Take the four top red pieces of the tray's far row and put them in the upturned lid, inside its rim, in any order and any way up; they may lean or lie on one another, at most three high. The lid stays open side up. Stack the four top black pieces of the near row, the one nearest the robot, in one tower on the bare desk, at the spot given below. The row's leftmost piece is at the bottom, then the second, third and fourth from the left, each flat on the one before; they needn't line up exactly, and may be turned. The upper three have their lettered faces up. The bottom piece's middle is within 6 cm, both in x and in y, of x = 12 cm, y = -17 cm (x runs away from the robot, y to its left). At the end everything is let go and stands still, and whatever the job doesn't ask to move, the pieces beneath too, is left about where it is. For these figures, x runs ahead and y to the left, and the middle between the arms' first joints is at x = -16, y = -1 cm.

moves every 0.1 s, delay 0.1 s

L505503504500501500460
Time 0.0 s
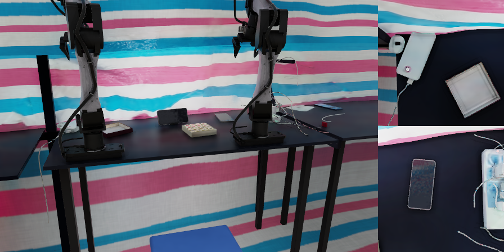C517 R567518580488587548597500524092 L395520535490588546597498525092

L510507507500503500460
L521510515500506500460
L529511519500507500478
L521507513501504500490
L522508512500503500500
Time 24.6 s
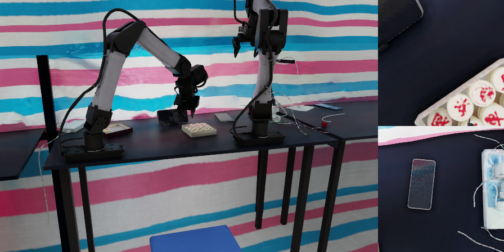C517 R567518580488587547597500524092 L502583547508588547598503479032

L505497501
L503496501
L502498501
L501498501
hold
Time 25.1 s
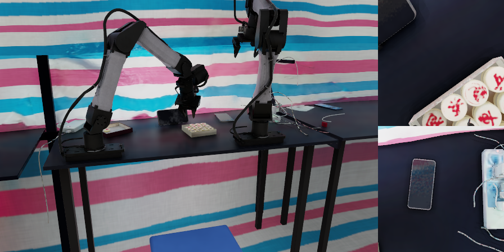C517 R567518580488587547597500524092 L504582547509588547597502477032

hold
hold
L504505501
L507511503501500499500
L509516503501501499500
L505518501501501500500
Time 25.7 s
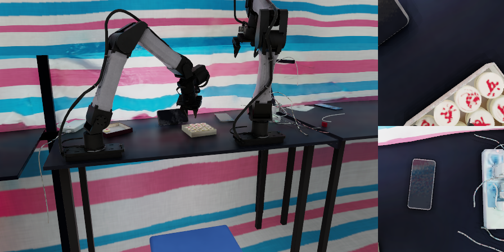C517 R567518580488587547597500524092 L506583548512587548597500476032

L500515499
L496516497
L494518495498500503500
L492518495497500504500
L490519494497500505500
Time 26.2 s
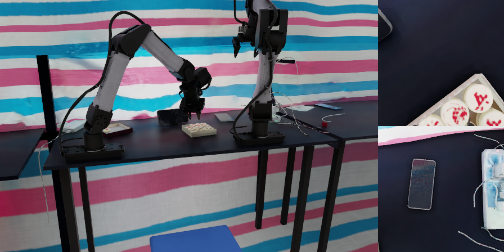C517 R567518580488587547597500524092 L510586550515585550597498476032

L490519494497500505500
L490518494497500505500
L490517494497500504500
L490515494497499504500
L490515494497500504500
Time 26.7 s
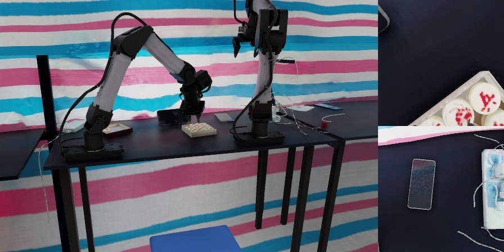C517 R567518580488587547597500524092 L509588549513586549597499476032

L490514494498500504500
L491513494498500504500
L490512494498499504500
L490512494498499504500
L490512494498499504500
L491511495498500503500
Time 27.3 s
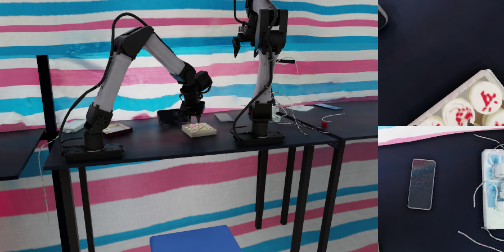C517 R567518580488587547597500524092 L509590549512587548597500475032

L493507497
L496503499
hold
hold
hold
L499500501500500500486
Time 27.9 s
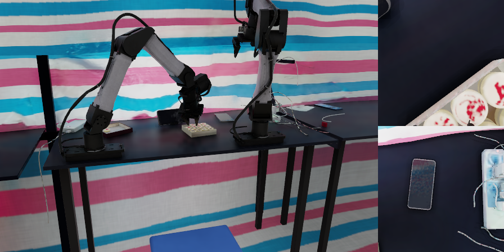C517 R567518580488587547597500524092 L507592548510588547597502475032

L499500501500499500486
L499500501500499500493
L499500501500499500495
L499500501500500500495
L499500501500500500495
L502493501501500499505
L504486501502500497500
L505476503504500495500
L506466504505500493500
L507457505506500491500
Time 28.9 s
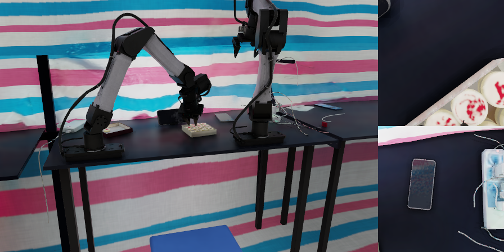C517 R567518580488587547597500524092 L507592548511588547597502475024

L507449505507500489500
L496454505506497491500
L484462505504494494500
L470473504502490497500
L459478506502486498500
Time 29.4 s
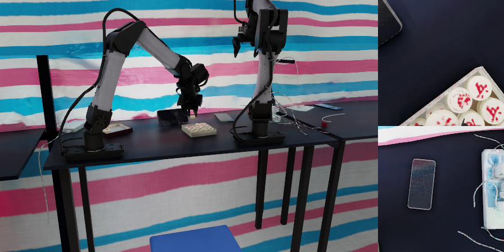C517 R567518580488587547597500524092 L506581548515585551597496477024

L463480507502486498500
L463480506503486497500
L461481505503485497500
L454482504502483498500
L454482504503483497500
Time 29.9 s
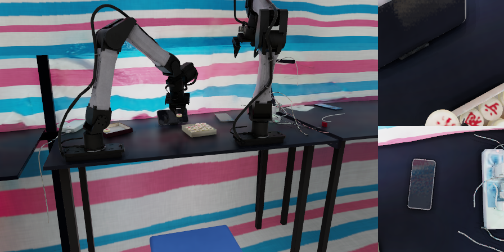C517 R567518580488587547597500524092 L490580548505586551600499492024

L454483503503483497500
L454485501503483498500
L454486501503483498500
L454488501503483498500
L453488500502483498500
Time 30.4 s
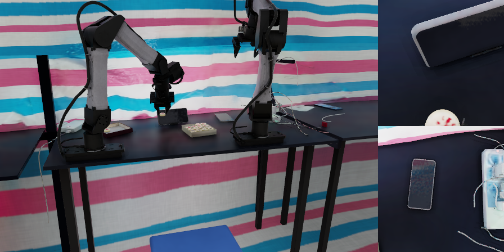C517 R567518580488587547597500524092 L472579547494586550599500513024

L453489500502483498500
L454490500503483498500
L454491499503484499500
L454493498502484499500
L454494498502484499500
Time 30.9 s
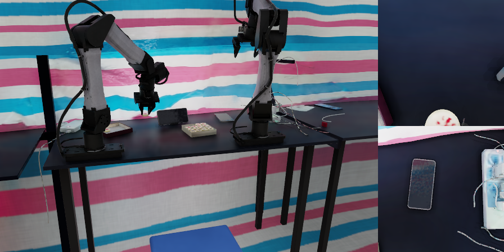C517 R567518580488587547597500524092 L453579546483587546594501533024

L454495497502483500500
L455497496502483500500
L456498496502484500500
L459498496502485500500
L473495499503490499500
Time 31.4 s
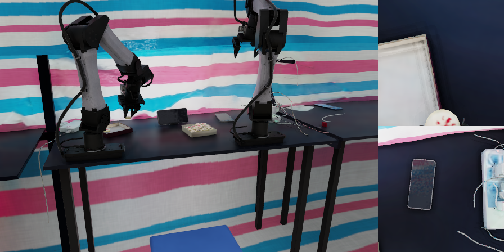C517 R567518580488587547597500524092 L434582544473588539585504552024

L479496500503491499500
L481497500504492499500
L481499500504492499500
L483498500504493499500
L488495502504494499500
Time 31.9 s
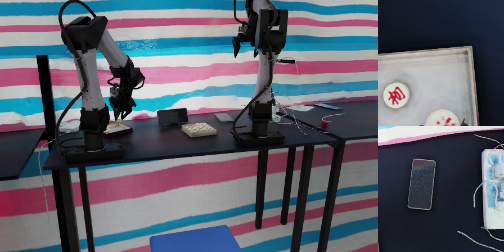C517 R567518580488587547597500524092 L425585542468588534579505561024

L492496503504496499500
L494497503504497499500
L494499502504497499500
L494501502503497499500
L495499502503497500500
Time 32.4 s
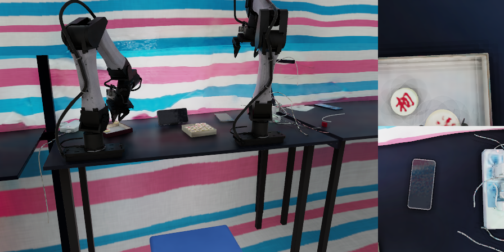C517 R567518580488587547597500524092 L423587542467588534577504564024

L496500502503498500500
L497501502502498500500
L497500502
L497498503
L497497503502498500500
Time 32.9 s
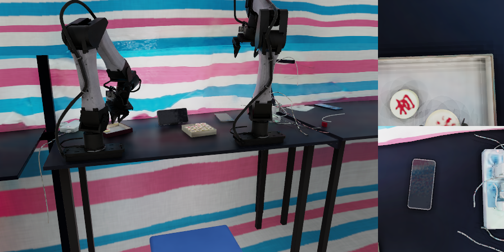C517 R567518580488587547597500524092 L422588541467588534576504564024

L497497503502498500500
L497497503502498500500
L498497503
L499497502
L499497502
L500497502
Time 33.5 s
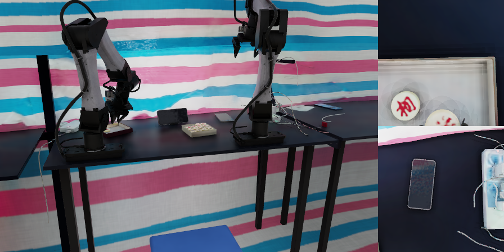C517 R567518580488587547597500524092 L422588542466588534576503565024

L500498502
L500498502
L500498502
L500498501
L501498501
L501498501
L501498501
L501498501
L501498501
L501498501
L501498501
L501498501
L501498501
L501498501
L500499501
L500499501
hold
L501504505501500499500
L501507508502500499500
L500508506
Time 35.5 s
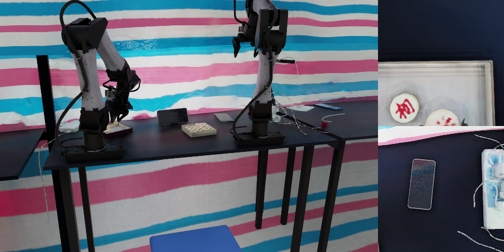C517 R567518580488587547597500524092 L422587543467587537575501566024

L499514501
L498517500497499501500
L498518499497499501500
L497518496496499501500
L496519494495499501500
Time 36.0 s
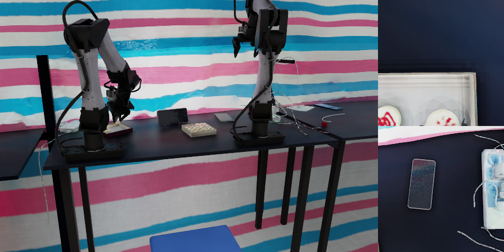C517 R567518580488587547597500524092 L423588547467586540575498566024

L496519492494499501500
L496518491494499501500
L496516491494499501500
L496516491495499501500
L496515492495499501500
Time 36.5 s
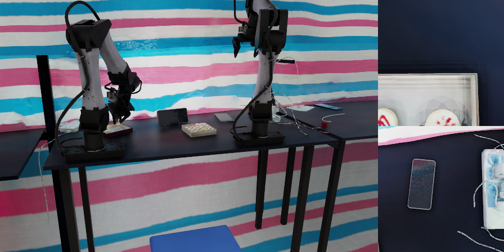C517 R567518580488587547597500524092 L423590547467586539575499566024

L496514492495500501500
L496513491495500501500
L496513491495500501500
L496513491495500501500
L496512492496500501500
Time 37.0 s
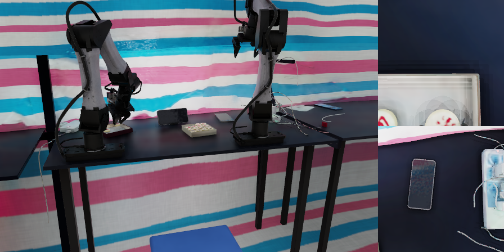C517 R567518580488587547597500524092 L422591547467586538575500567024

L497509493497500501500
L499505495
L500502498
hold
hold
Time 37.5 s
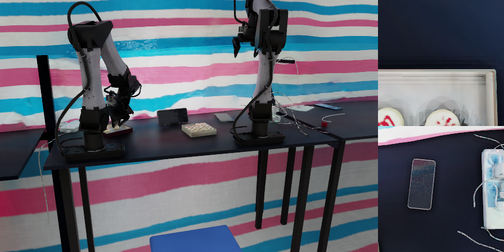C517 R567518580488587547597500524092 L422594545466587535574502567024

L500500499500500500514
L500500499500500500507
hold
hold
hold
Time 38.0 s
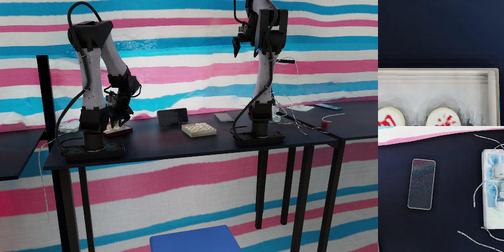C517 R567518580488587547597500524092 L421594545466587535574502567031

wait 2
L501492503503500499500
L502485506506500498500
L502475509510500497500
L503467511513500496500
L509465508510503497500
L515466505505505498500
